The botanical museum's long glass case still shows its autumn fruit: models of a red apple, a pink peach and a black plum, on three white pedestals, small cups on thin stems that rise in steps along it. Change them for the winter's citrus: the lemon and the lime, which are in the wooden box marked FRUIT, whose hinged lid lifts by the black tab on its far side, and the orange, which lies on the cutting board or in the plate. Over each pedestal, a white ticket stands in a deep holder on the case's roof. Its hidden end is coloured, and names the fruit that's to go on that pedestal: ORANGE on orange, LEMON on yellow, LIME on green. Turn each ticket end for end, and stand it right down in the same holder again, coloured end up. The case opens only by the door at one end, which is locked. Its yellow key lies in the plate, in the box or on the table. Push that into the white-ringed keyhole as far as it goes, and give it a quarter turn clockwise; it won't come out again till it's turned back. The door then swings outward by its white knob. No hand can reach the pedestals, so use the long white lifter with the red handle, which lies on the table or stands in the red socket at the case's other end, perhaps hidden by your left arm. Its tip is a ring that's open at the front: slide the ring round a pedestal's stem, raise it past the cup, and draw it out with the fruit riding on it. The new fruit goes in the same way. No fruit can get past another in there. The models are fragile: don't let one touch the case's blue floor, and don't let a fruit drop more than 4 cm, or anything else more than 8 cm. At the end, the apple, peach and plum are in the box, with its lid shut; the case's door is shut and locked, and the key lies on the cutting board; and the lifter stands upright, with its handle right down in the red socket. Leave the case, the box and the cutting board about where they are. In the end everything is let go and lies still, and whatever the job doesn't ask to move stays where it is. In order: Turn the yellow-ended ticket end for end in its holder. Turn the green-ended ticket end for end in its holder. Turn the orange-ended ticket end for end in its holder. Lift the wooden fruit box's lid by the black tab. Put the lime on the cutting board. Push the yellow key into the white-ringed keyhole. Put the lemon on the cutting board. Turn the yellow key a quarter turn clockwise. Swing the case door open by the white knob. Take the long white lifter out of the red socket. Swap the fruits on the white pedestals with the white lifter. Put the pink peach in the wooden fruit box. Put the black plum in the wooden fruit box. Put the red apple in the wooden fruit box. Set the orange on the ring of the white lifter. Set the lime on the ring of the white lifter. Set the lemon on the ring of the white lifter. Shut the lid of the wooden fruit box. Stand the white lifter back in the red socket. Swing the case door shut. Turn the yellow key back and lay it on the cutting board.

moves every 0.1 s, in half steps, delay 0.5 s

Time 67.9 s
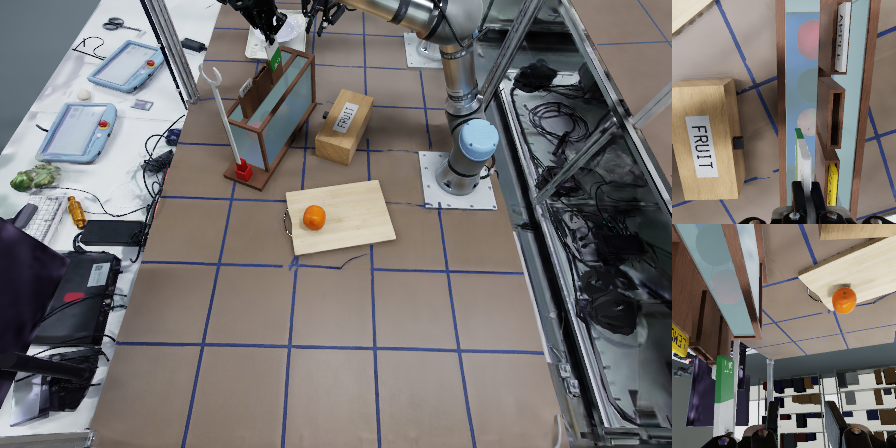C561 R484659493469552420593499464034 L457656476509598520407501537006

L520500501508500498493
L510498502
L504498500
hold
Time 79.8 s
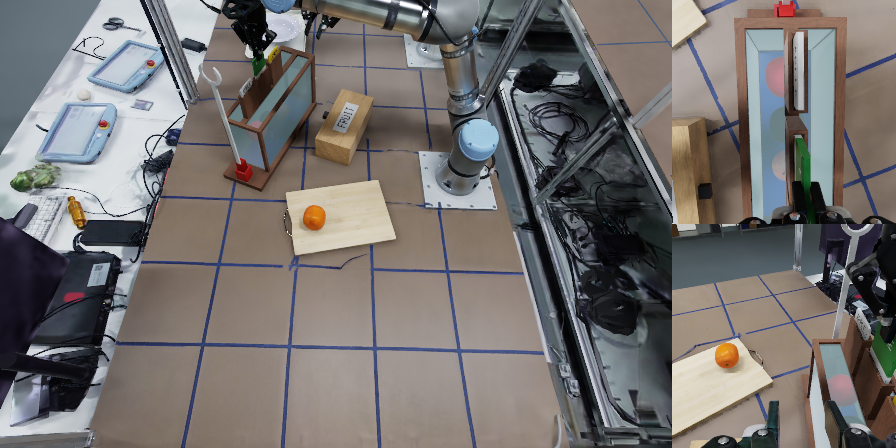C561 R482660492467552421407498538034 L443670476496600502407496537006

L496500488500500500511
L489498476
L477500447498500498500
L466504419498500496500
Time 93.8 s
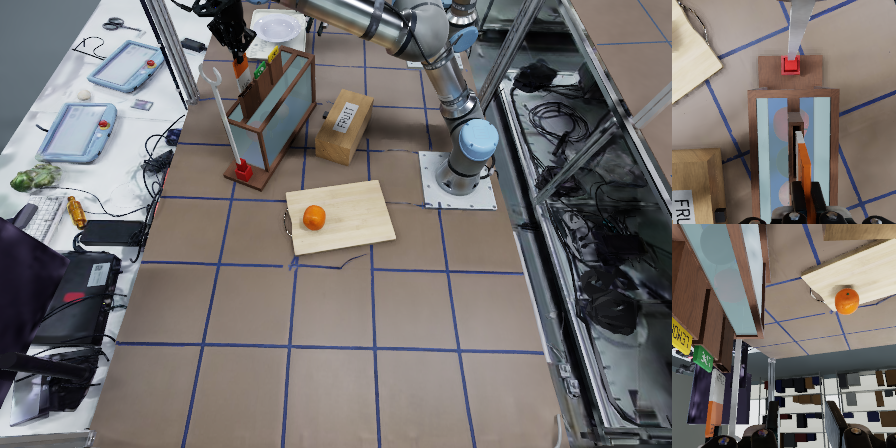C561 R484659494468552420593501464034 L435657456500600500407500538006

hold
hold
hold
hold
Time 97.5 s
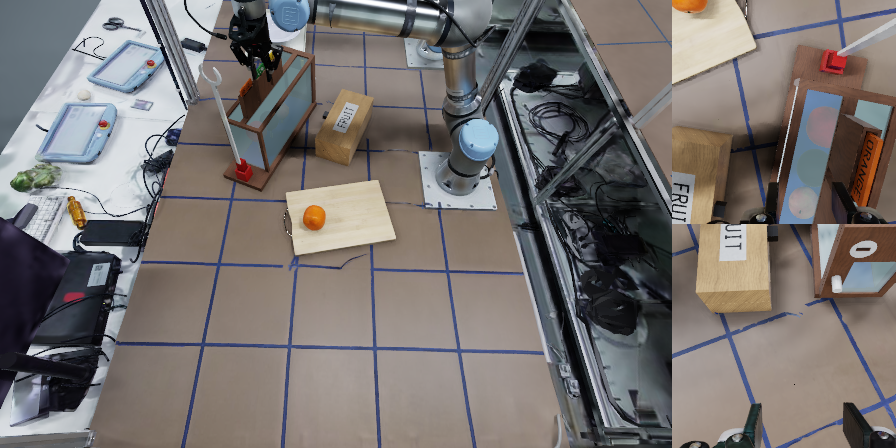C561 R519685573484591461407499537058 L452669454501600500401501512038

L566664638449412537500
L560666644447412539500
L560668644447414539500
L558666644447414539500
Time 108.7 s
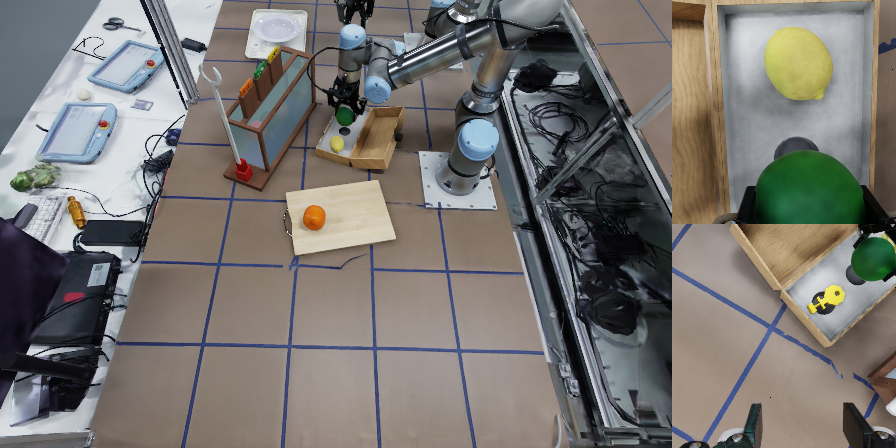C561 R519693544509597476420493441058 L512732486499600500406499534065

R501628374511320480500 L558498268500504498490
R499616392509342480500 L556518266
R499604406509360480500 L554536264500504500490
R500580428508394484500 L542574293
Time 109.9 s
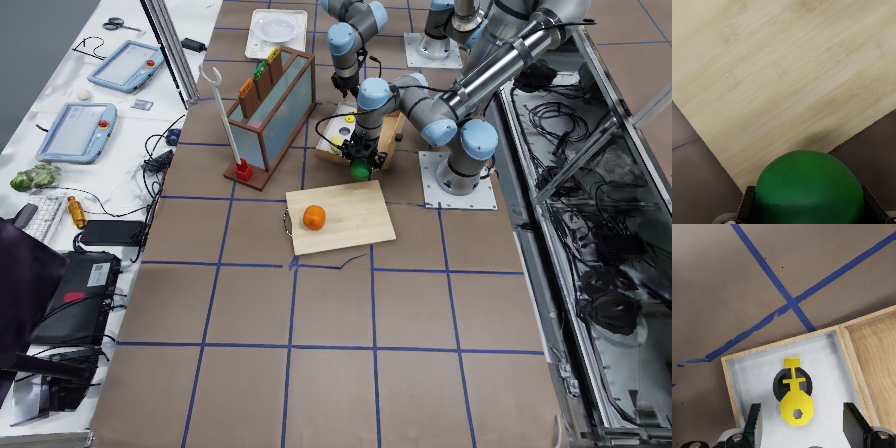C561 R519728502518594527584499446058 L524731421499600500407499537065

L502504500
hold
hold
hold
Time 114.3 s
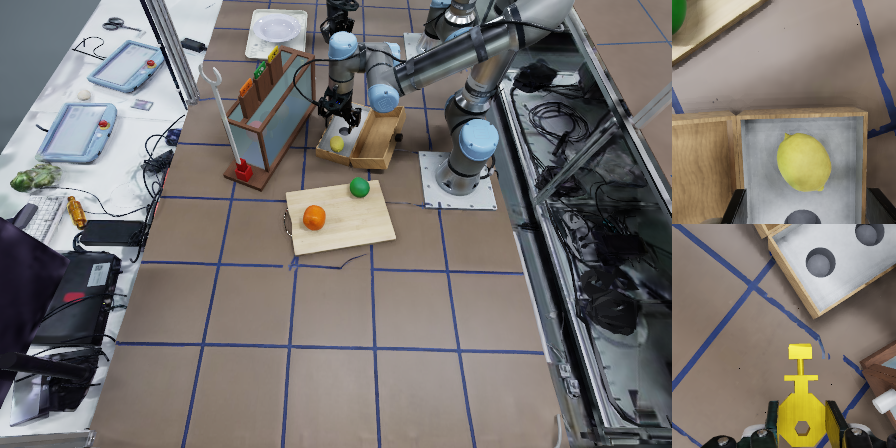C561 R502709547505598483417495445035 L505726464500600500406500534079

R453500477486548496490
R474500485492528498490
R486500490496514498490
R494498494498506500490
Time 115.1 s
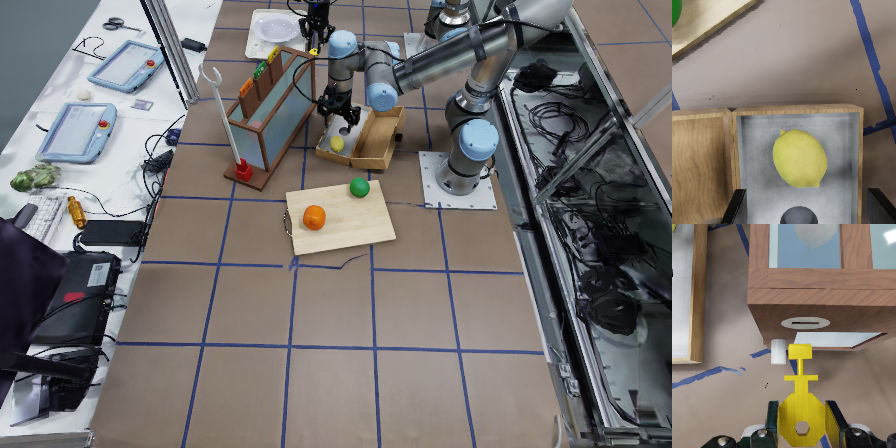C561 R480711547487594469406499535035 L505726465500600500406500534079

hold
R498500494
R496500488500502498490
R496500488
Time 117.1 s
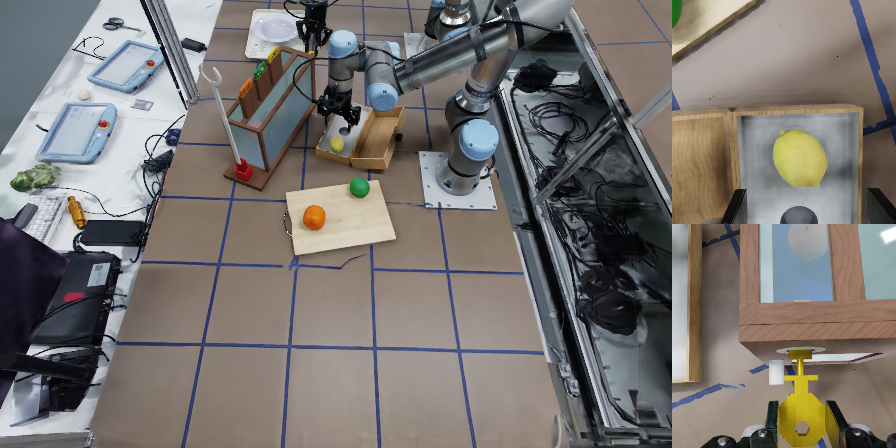C561 R478711543487594468408500538035 L505726465500600500406500534079

R492502482 L498562500
R489500476 L500592502
R491500476 L500610502500498500500
R491500478 L500620502
R494500484 L500602502
R496500490 L502580502
R498500494496498492490 L502554502500500500460
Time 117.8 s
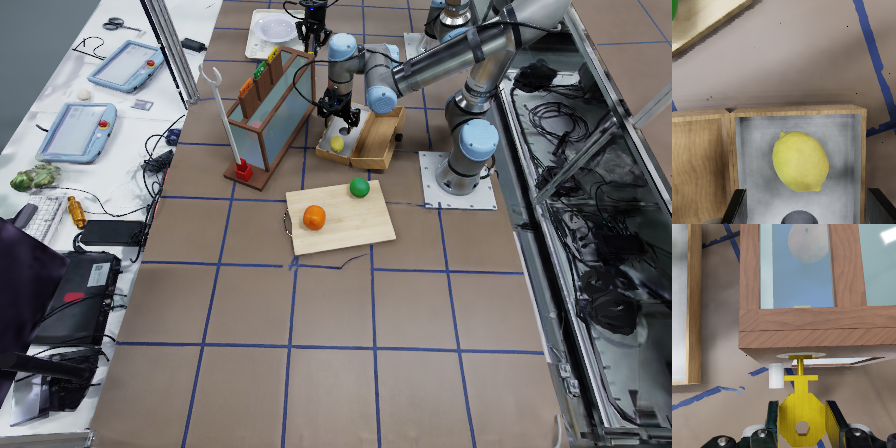C561 R477711541487594468407500538035 L505729465500600500406500534079

R498500498494498484490 L502534500500500500460
R500500500485498466490 L500518500500500500460
R498500500479500451490 L500510500
R498500500479500451490 L500504500500500500460
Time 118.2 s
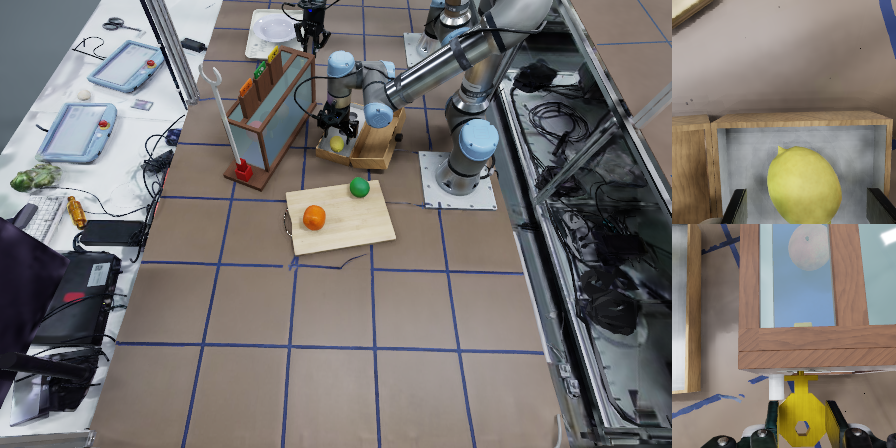C561 R476711539487594468407500538035 L505741465500600500406500534079

R500500500481500455490 L502502500500500500460
R500498502487500468516 L508480498500500500460
R500496502491500480516 L506464498500500500460
R500498500484504492516 L506418502
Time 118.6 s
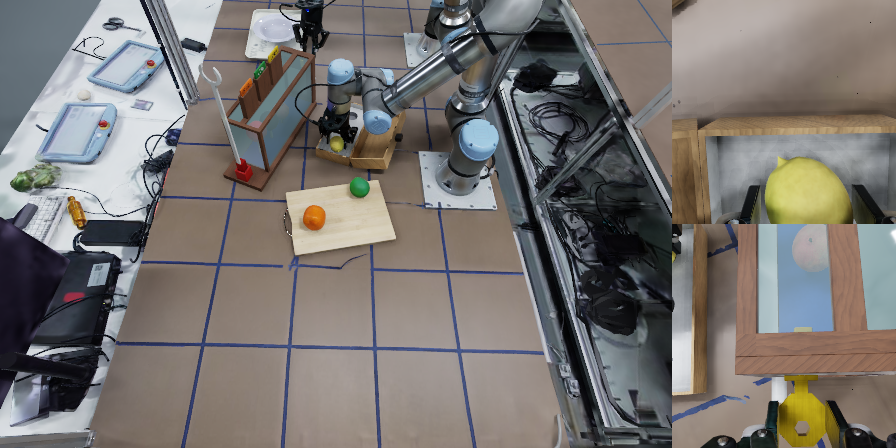C561 R476711538493594466407507537035 L505747465500600500406500534058

R500500498476508503516 L502380506
R500506496448518517513 L495368480
R502510496423526530500 L491368452
R502508494407532539500 L483404402500502500490
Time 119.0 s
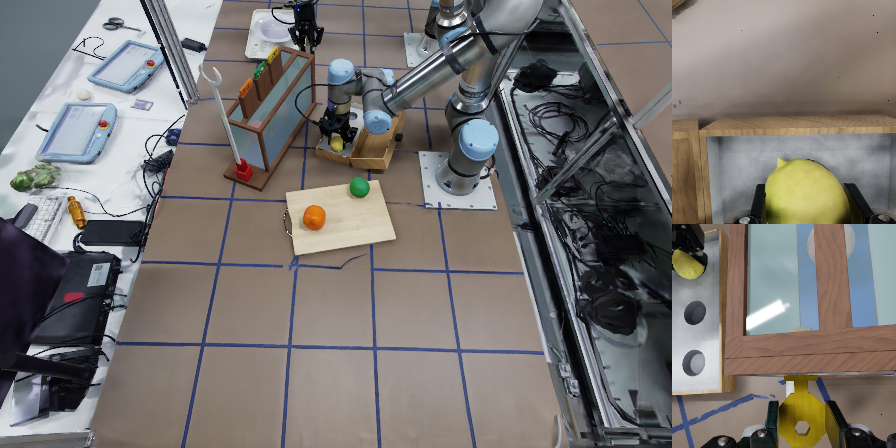C561 R476711538509591459410525536035 L505747465500600500406500534053

R504508494397534543500 L474440359
R508502498413530536500 L467468323500504500490
R510496502429524530500 L462486299500506500490
R512498504453516519460 L462508285500506502490
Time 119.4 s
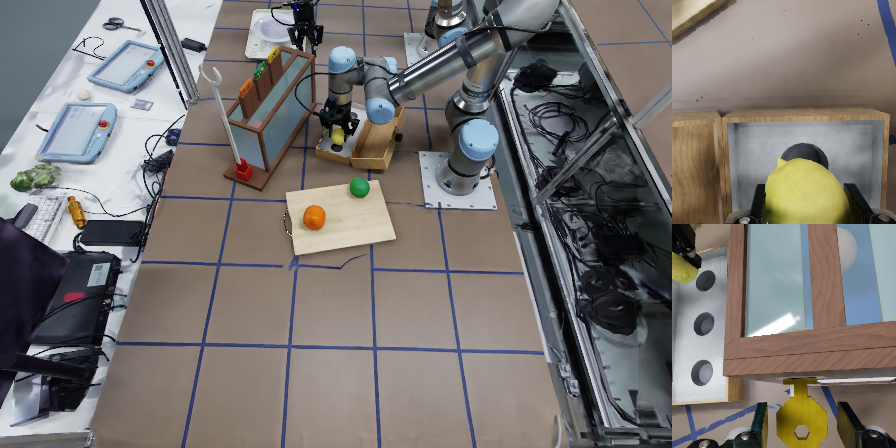C561 R475712538509586449412530536050 L506736464500600500406500534053

R510498502470510511460 L466526279
R508500502484504506460 L474552299
R504500502492502502490 L483574320
R502500502496500500463 L490574364
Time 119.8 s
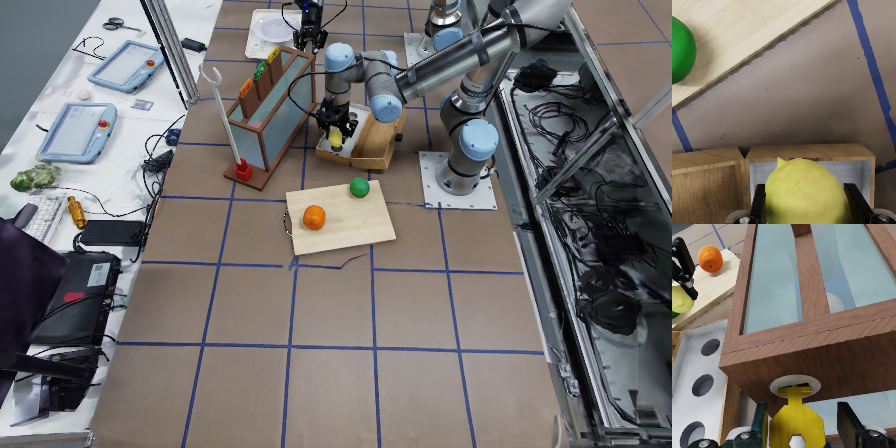C561 R475713537488559421412530536050 L503727450501600500406501534053

R502500502498500500464 L497568402
R502500502496500488464 L500548438
R502498502491500478490 L501530464
R502498500485500462490 L500516482
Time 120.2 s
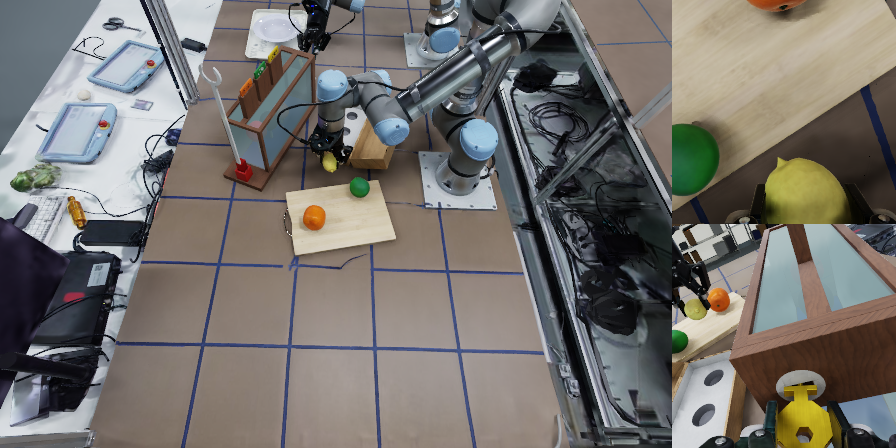C561 R476713537480545413412530536036 L498729424500600500407500536053

R502496500481500449490 L500508492
R502496500476500439490 L500504496
R502496500472500433490
R502496500472500431490
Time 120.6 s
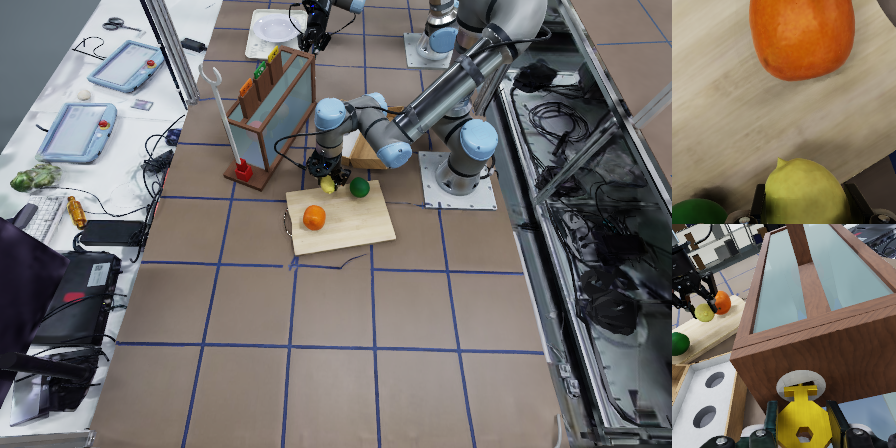C561 R476713537481544412412531535036 L498737411500600500407500537053

R502496500470500429490
R500496500472500429490
R500496500472500429490
R500496500472500429490
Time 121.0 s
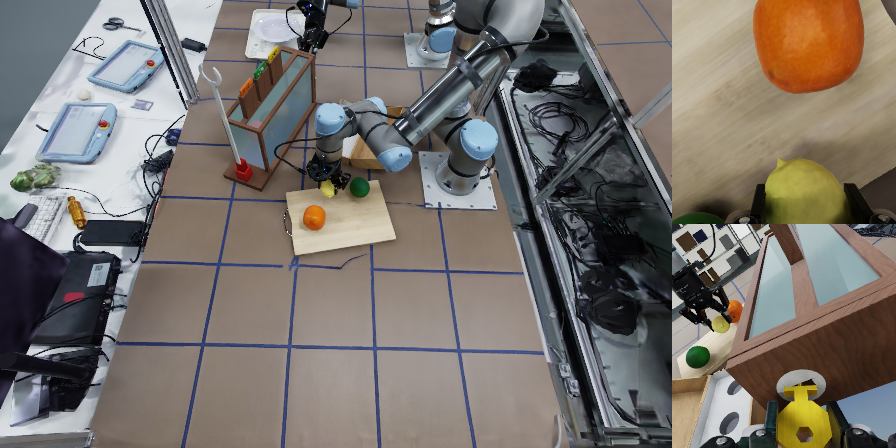C561 R476713537487541410418547533036 L498739409500600500407500537053

R500496500472500429490
R500496500472500429490
R500496500472500429490
R502496500472500427490
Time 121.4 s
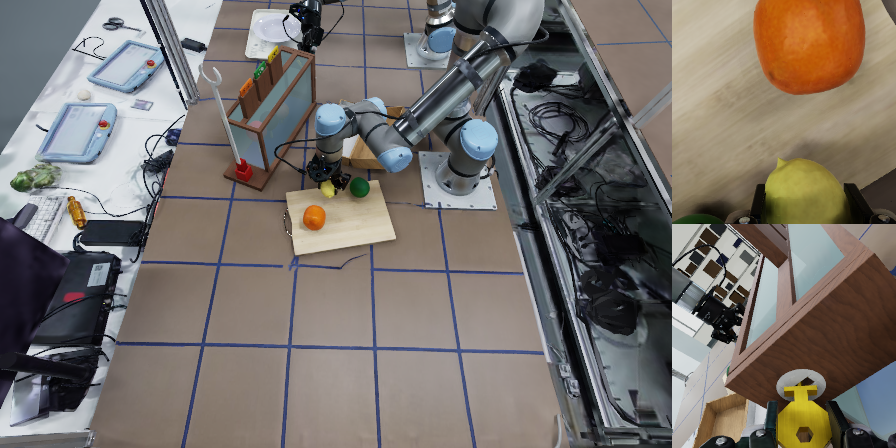C561 R476713537498532405435572526036 L498739409500600500407500537053

R502496500470500427490
R504496500474500435490
R504496500476500445490
R504496500485500460490
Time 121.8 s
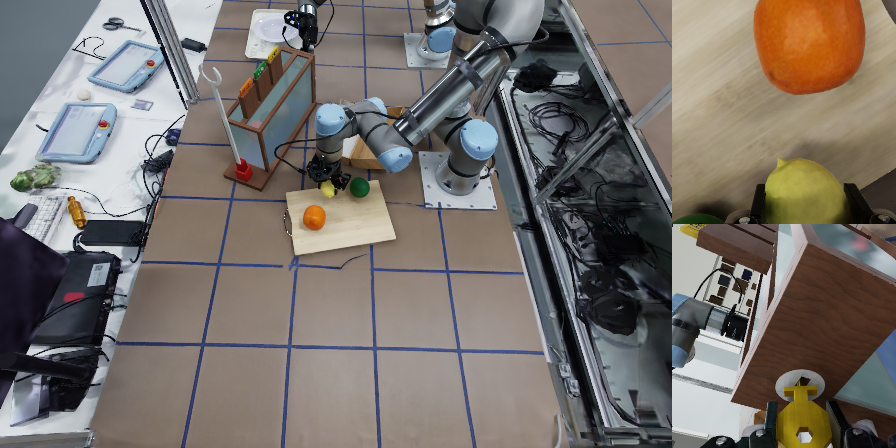C561 R476713537507518402463592514036 L498739409500600500407500537053

R502498500489500476490
R502498500496500486490
R502498500498500494490
hold
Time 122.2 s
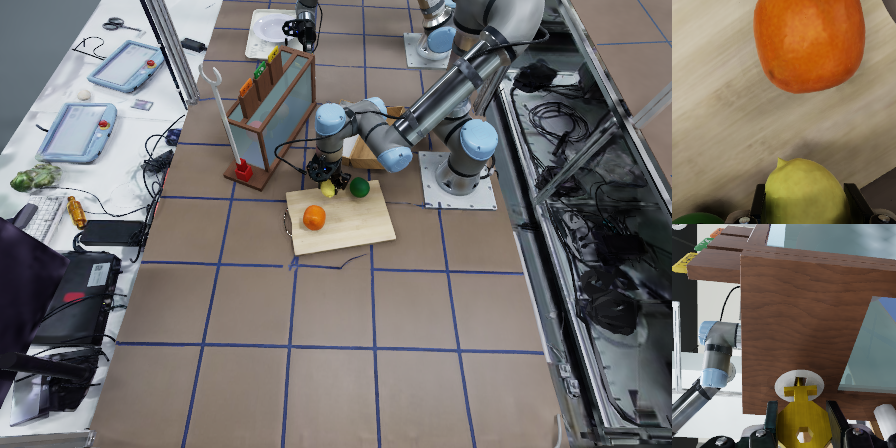C561 R476713537510504401492600503036 L498739409500600500407500537053

hold
hold
R502498502500498500514 L496510500
R500498502500498500514 L494518502500502500490
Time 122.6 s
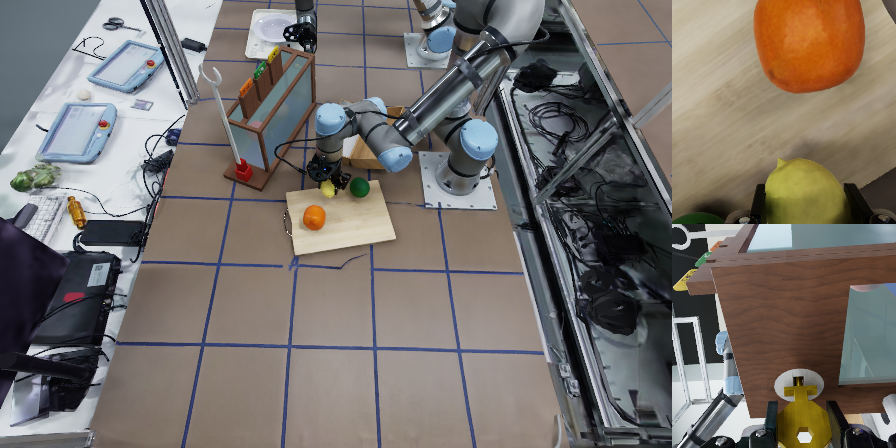C561 R477713537510497401504600498036 L498739409500600500407500537053

R500498504500498500514 L492532502
R500498502500498500514 L492546504
R499500520500500500511 L496546504
R495498538 L498542504
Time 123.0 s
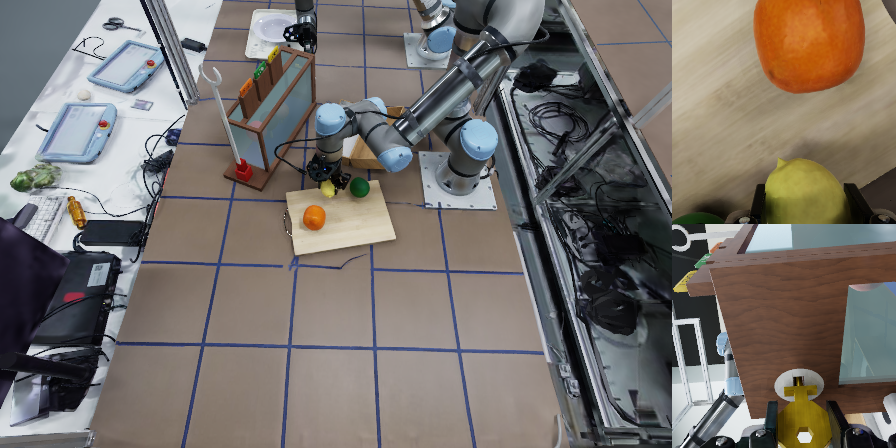C561 R477713537510497401505600498036 L498739409500600500407500537053

R494504562 L500530502
R492510580 L502520502
R500534562502502502488 L502512502500502498526
R507558540502502504488 L502506502500502498526
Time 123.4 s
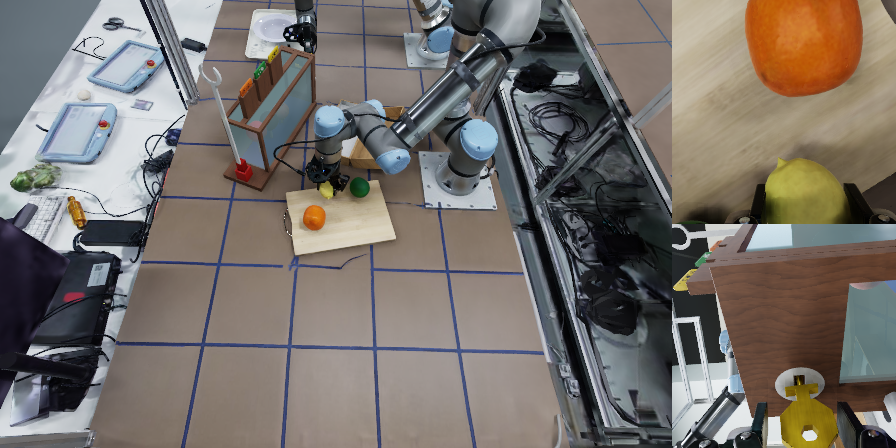C561 R477713537510497401505600497050 L497742409499600500407500537053

R518592506504504508488 L502504502500502498526
R527620477504506510490 L502502502500500500526
R529610447504506510500 L502484502500500500519
R526592425504504508500 L502466502
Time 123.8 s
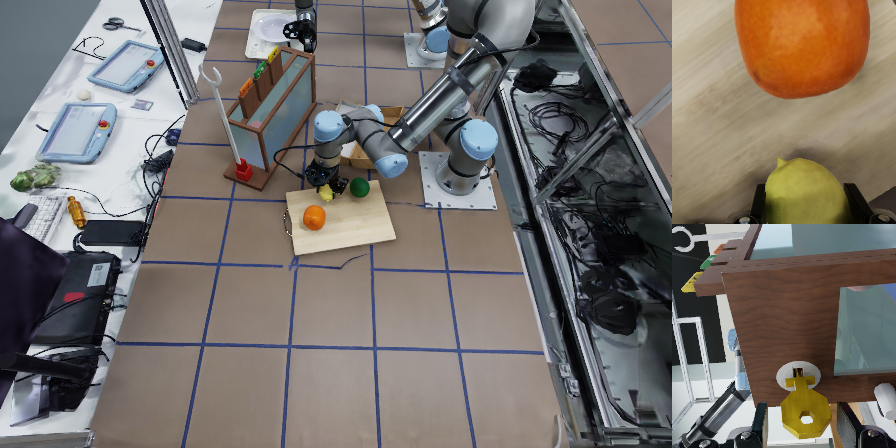C561 R476713543510497401505600497050 L496745409500600500407500537053

R520556419502502506500 L502426502
R514530422 L500390500
R508512440 L478378499506492500500
R507504458 L456376497514484500500
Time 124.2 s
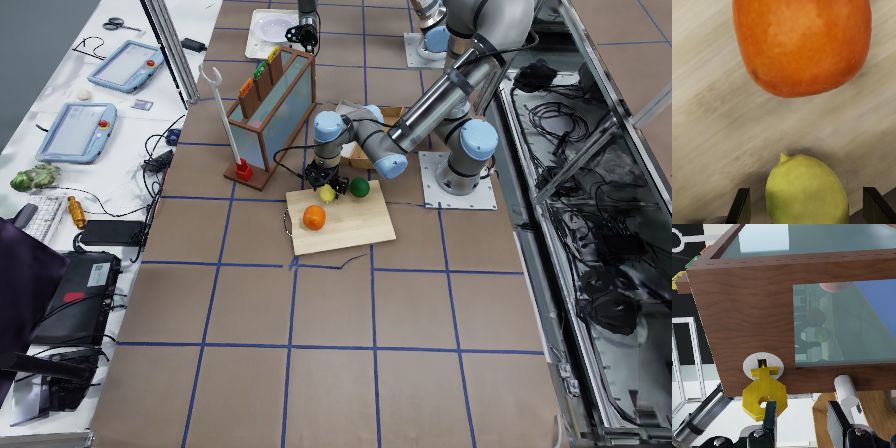C561 R478723545509498400503600499038 L496746409500600500407500538077

R503502474500500500488 L410386492528466501467
R504500484500500500488 L372396488542450503467
R502500490500500500488 L338402488552436503467
R502500492 L314408491560428502468
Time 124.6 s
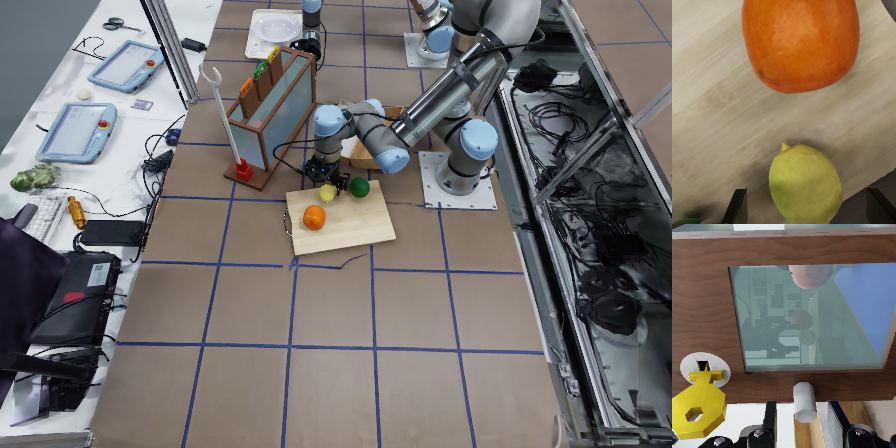C561 R480731538507500400500600500038 L497741410500600500407500538078

R502500494 L296420504562426502484
R502500496 L284432518564424500500
L281450532562424502500
R500500500 L281464544560424502500
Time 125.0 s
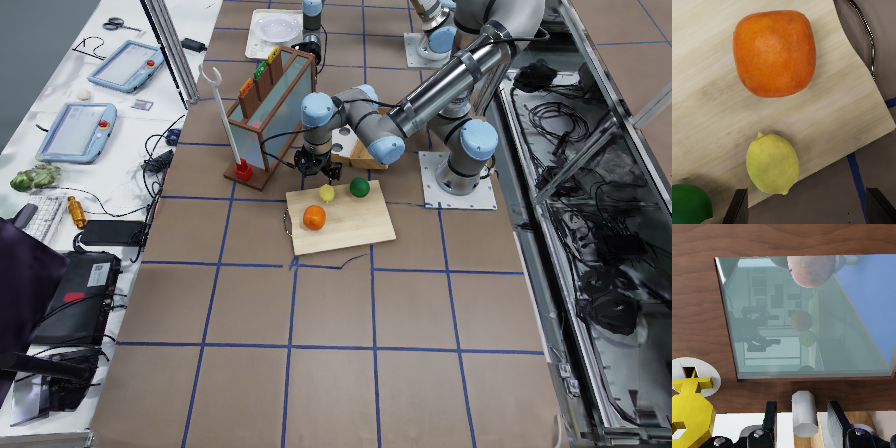C561 R481731533507500400500600500033 L487725409499600510404497527070

R500500500500500500487 L299476548554440501500
R500500498500500500487 L315486549548456499500
R500500498500500500487 L341496546538490497500
L363506542532518497500
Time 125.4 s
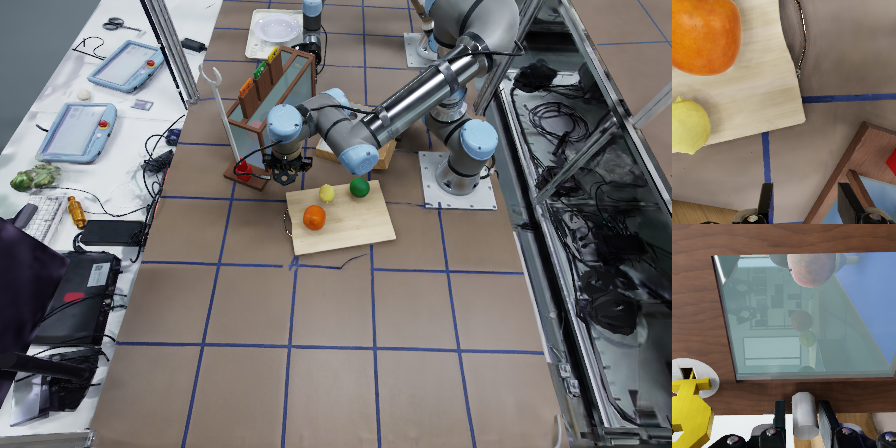C561 R481731532507500400500600500026 L464715409491594533400493495046

R500500500 L500500500500500500500
L500500500500500500500
R500498500 L522498493496494500500
R500496500 L514494494496492500500
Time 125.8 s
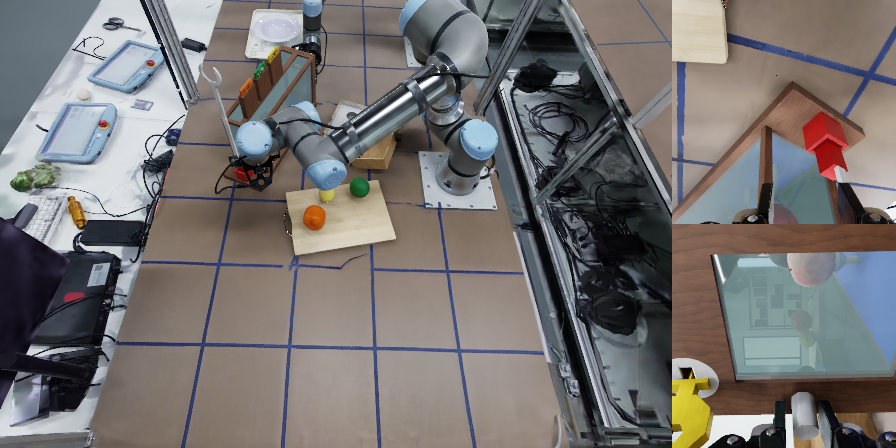C561 R481731532507500400500600500022 L439712415480584550405496468046

R500494500 L506496496
R500492502 L502496498
R500490502 L502496498
R500490502 L502496498
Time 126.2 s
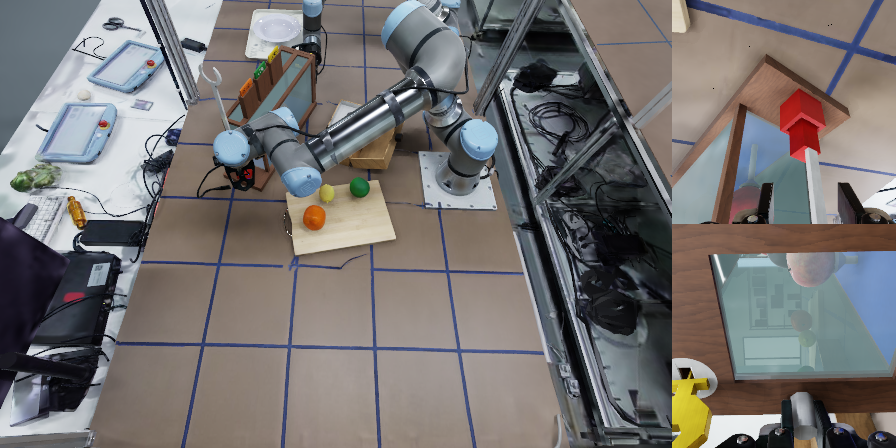C561 R481732532507500400500600500017 L431713417482581556404499470046

R500490502 L500496498
R500490502
R500490502
R500492502
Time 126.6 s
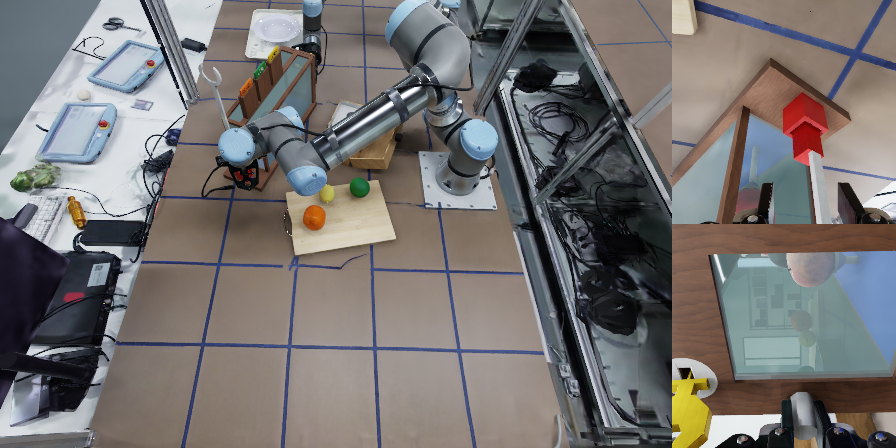C561 R481731532507500400500600500017 L432713417481582555405499468046

R498492502
R498492502
R498492502 L494498500504496502500
R498492502 L488496502506492502500
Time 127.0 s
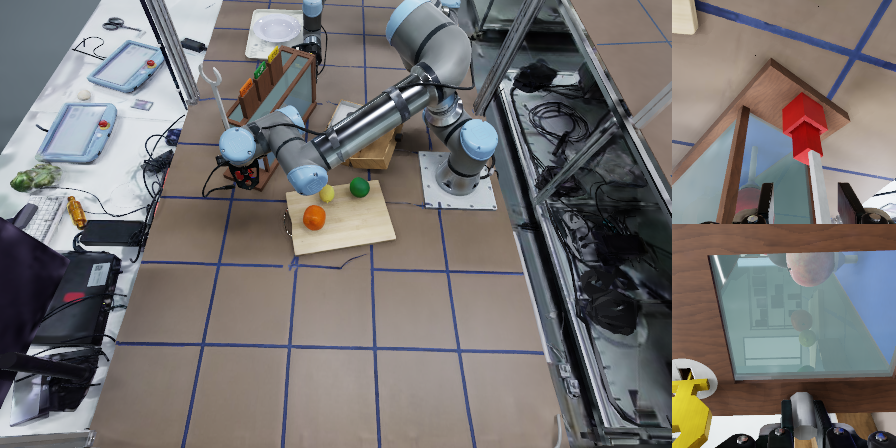C561 R481731532507500400500600500017 L432712417480582554405499467046

R498490502 L464502511510506502500
R498490502 L443510520514524500500
R498490502 L441524524510562498500
R498492502 L445536528506596498500
R498492502 L461540529502612500500
R498492502 L475542533502618500500
R498492502 L487536530502598500500
R498492502 L495528526502578500500
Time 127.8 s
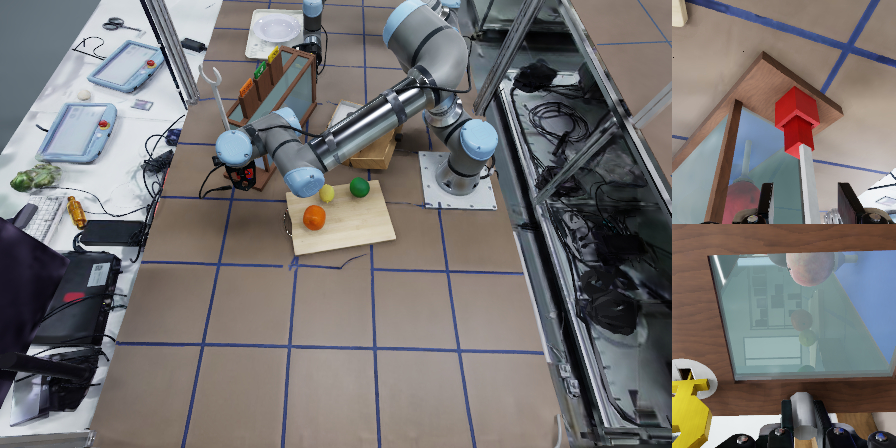C561 R481731532507500400500600500017 L429712417481580557405499469046

R498492502 L500520518502550498500
R498492502 L502514512502530498500
R498490502 L502510508502516498500
R498490502 L502508506500508498500
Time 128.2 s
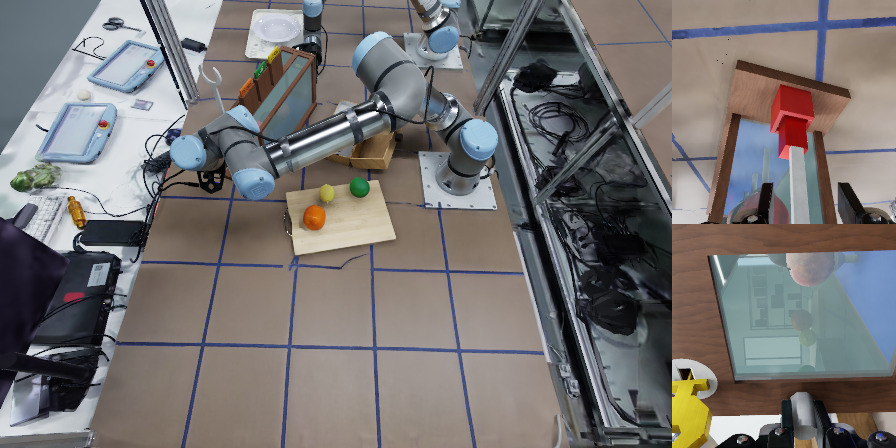C561 R481731532507500400500600500017 L422716420506579561401500511046

R498492502 L500508504
R498492502 L500506504
R498492502 L500506502
R498492502 L500504502
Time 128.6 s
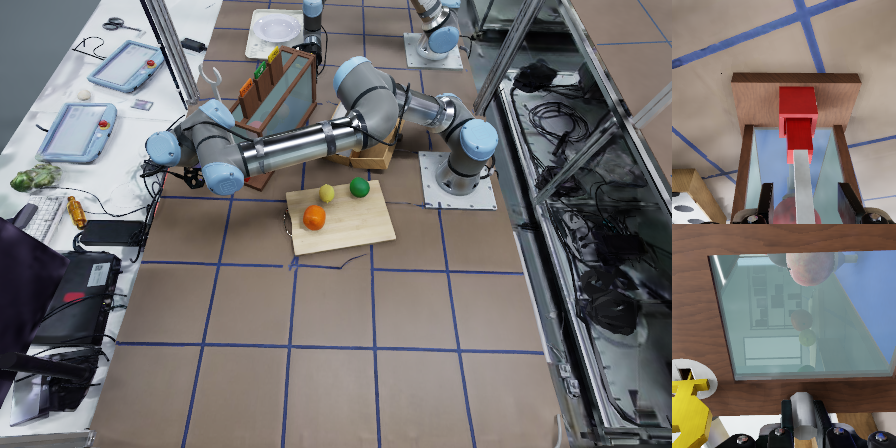C561 R481731532507500400500600500017 L422718422521579558406499535046

R498492502
R498490502
R498492502
R498492502
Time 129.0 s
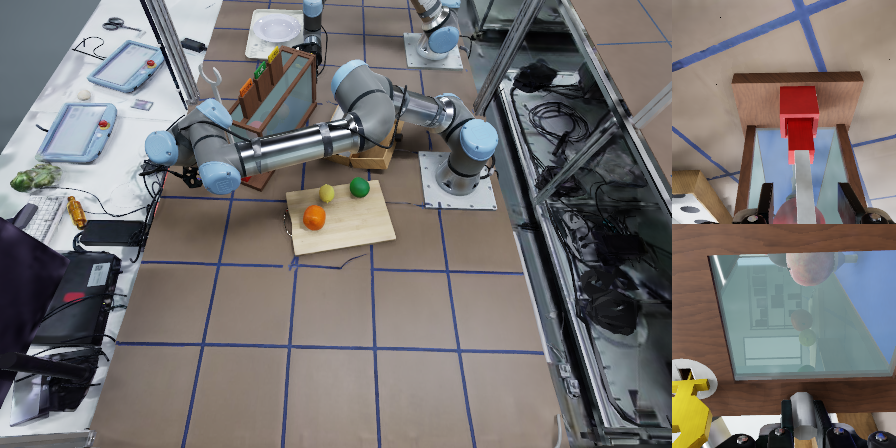C561 R481731532507500400501600500017 L422718422523579557407500538046

R496494510
R497496520502502506490
R499496536
R499494552500500504490
R496494566
R492494574
R490494572
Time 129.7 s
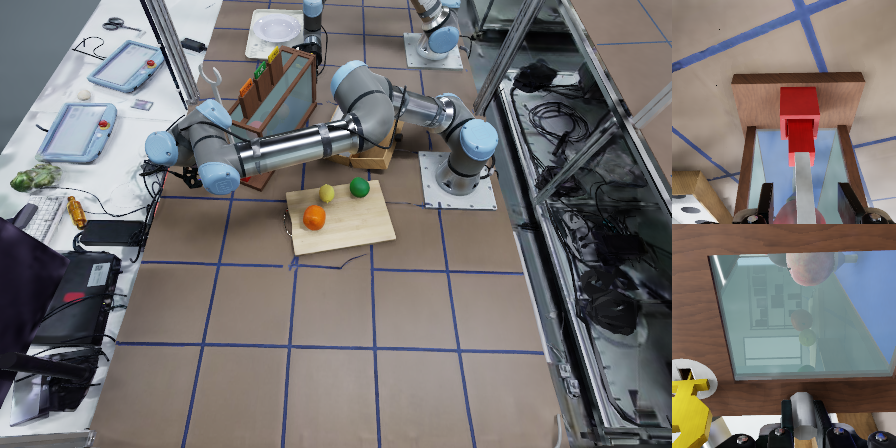C561 R481731532507500400500600500017 L422719423524579557407500538046

R500500500
R500500500
R502500486
R502500484
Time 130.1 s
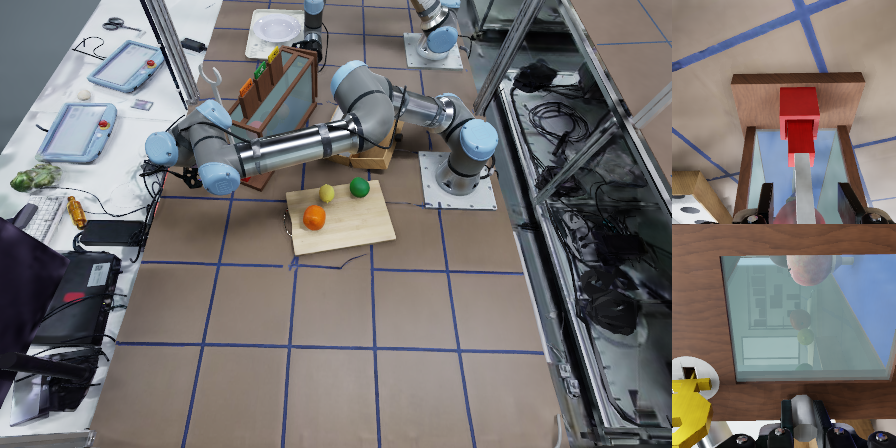C561 R481732537507500400499600500017 L422719423524579557407500538046

R500500490
R500500496
hold
hold
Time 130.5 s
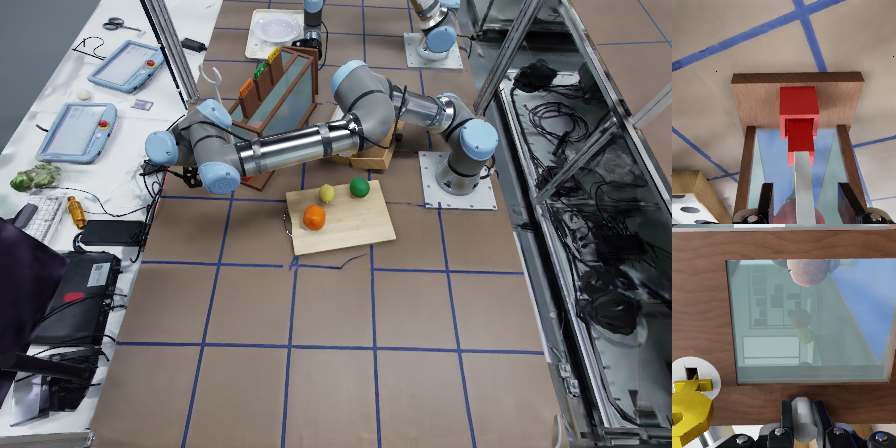C561 R481732539507500400499600500017 L422719423523579557407500538046

hold
hold
R500500506502502498490
R498502512
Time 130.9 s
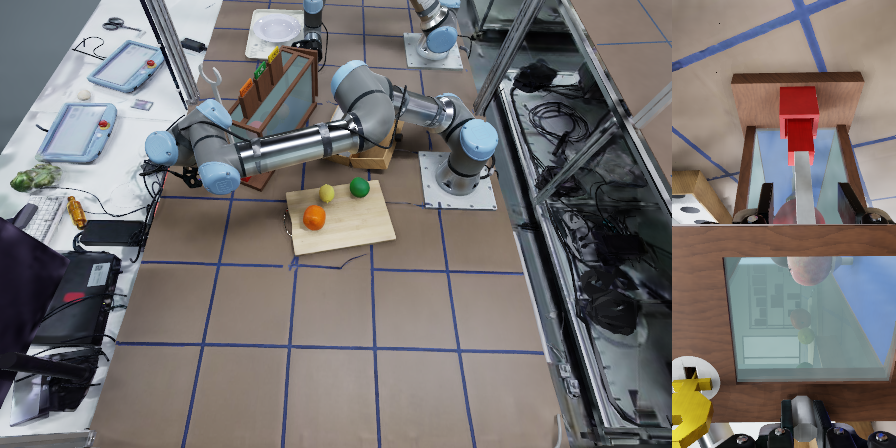C561 R481731537507500400499600500017 L422719423523579557407500538046

R497502530
R495500550
R492500558
R490500560
R491500548500500498519
R495500534500500498519
R499500522500498498519
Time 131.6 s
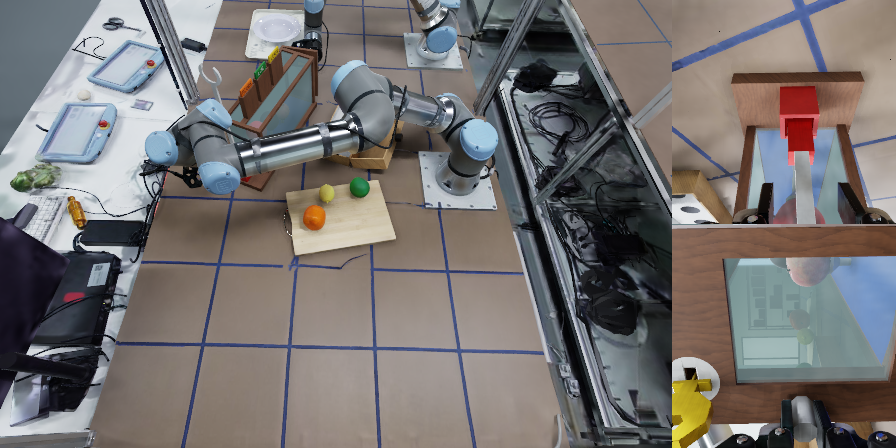C561 R481732539507500400499600500017 L422719423523579557407500538046

R500500512500498500519
R497502524498500500510
R497504538
R496496560502498502500
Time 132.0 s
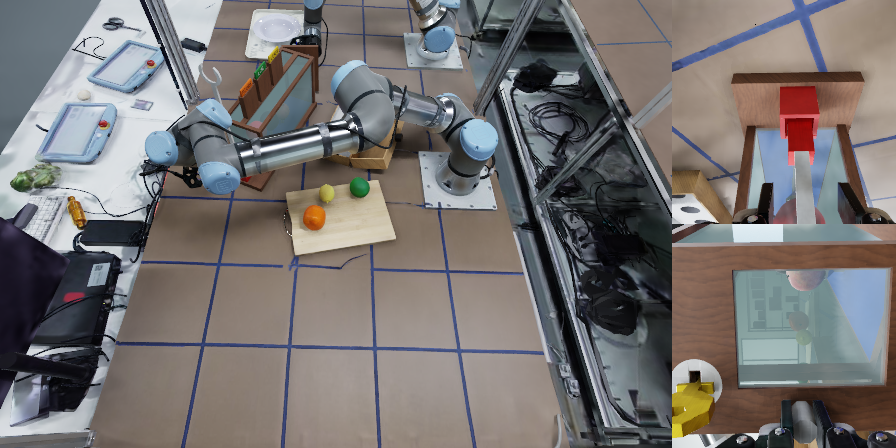C561 R480732545506501400499600501017 L422719423523579557407500538046

R496490580508494506500
R498468574524484517464
R500448564539474529464
R505420550561460544464
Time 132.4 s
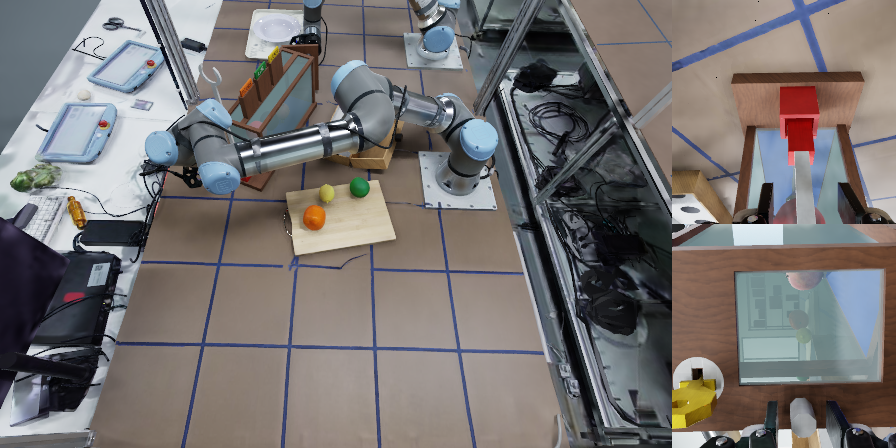C561 R480732548507500400500600500036 L422719423523579557407500538046

R509398538580450558490
R511380536594442567478
R507368536602438575492
R502372506608434579500
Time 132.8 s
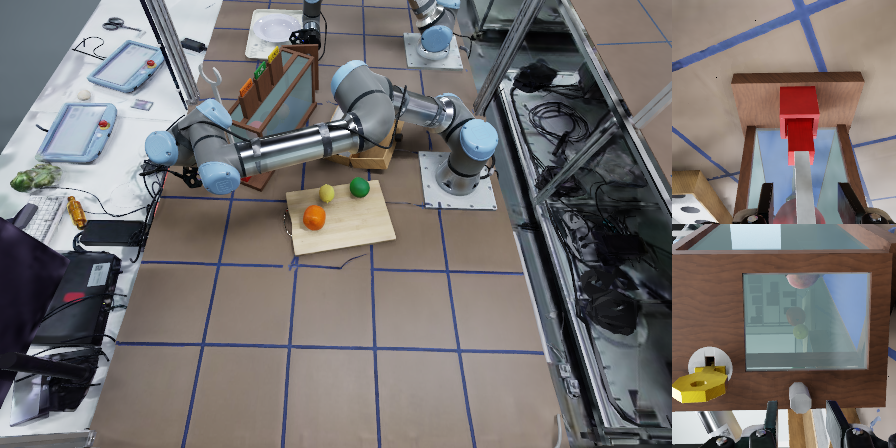C561 R480731555510504401497600504036 L422719423523579557407500538046

R497380476610432581500
R492392438610432581500
R490400412608432581500
R485402408602434579500
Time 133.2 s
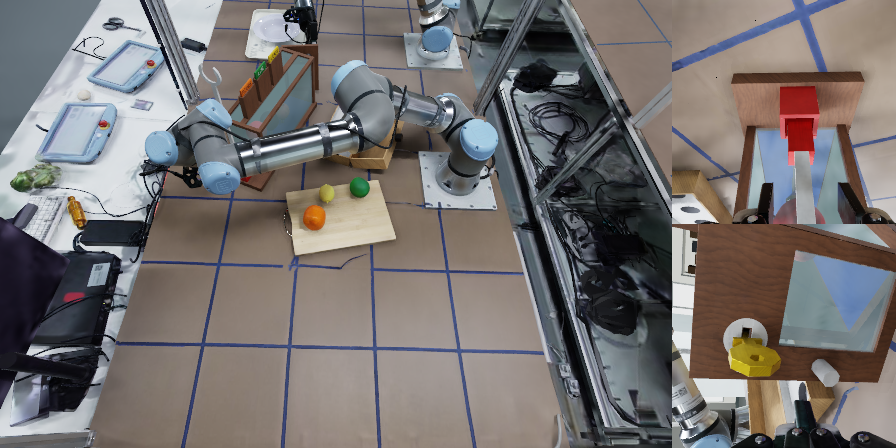C561 R481720560525535410473592528000 L422719423523579557407500538046

R484402412596438575500
R487426408578448564500
R491452400561460550500
R497480408539474533500
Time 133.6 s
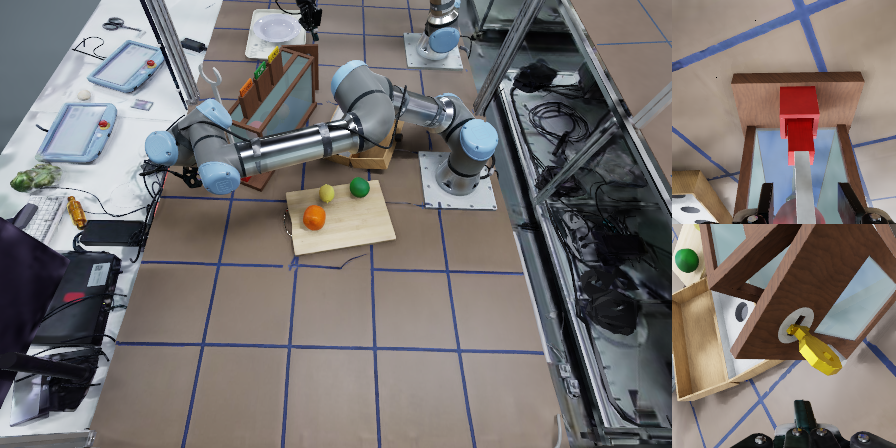C561 R482706558529578445436559549000 L422719423523579557407500538046

R500504418523486519500
R502512442512494510500
R501510464506498506500
R499506480
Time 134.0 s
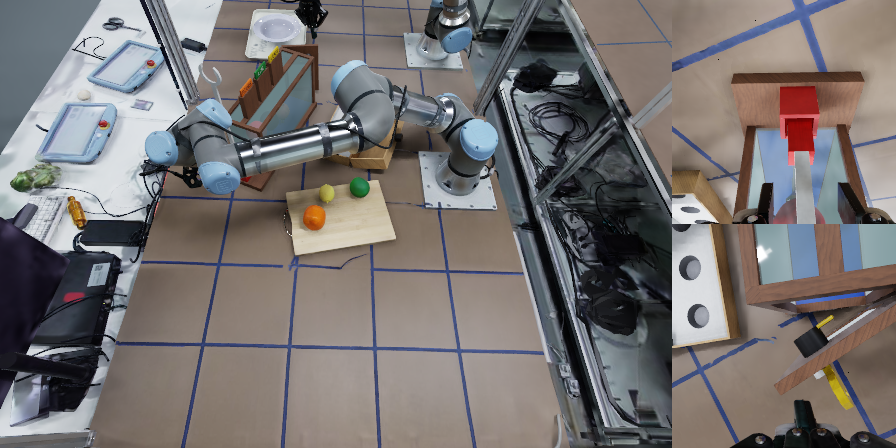C561 R481697547511598487411516544000 L422719423523579557407500538046

R500502490
R498500496
hold
hold
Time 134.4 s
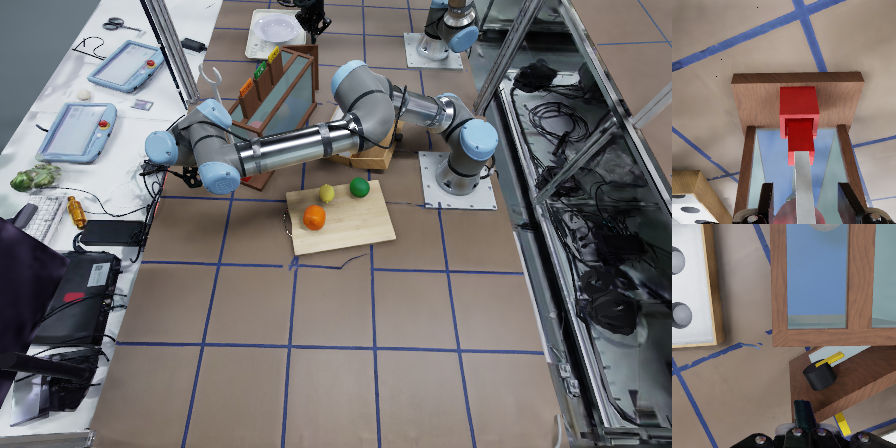C561 R481696537501600500407501537000 L422719423523579557407500538046

hold
hold
R500516500 L502508508
R500534498 L506516514
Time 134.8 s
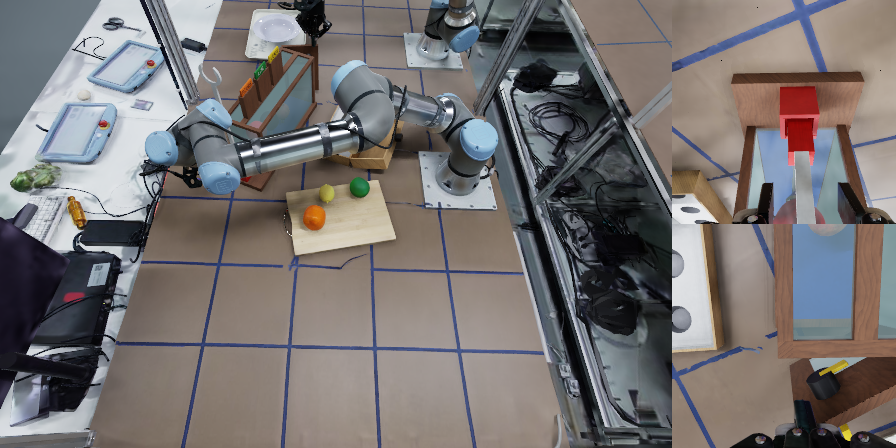C561 R481696535500600501407500537000 L422719423523579557407500538046

R500550508 L511530526502502500500
R501560520 L513534538
R501550552 L513532536
R500536586 L511528530
R487520614 L507518522500502500460
R476508633 L504510514500500500460
R452502637 L502502508500500500460
R432500638 L500498504500500502460
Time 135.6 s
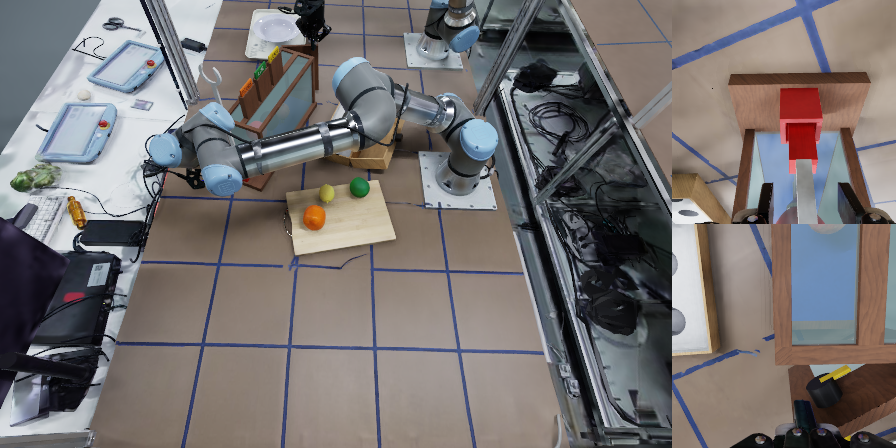C561 R481701536499600501407499537000 L423723425524578557408500538046

R407500625 L500496502500500502470
R389498611 L500494502498500502486
R380500585 L500494502500500502486
R380502565 L500494502500500500486
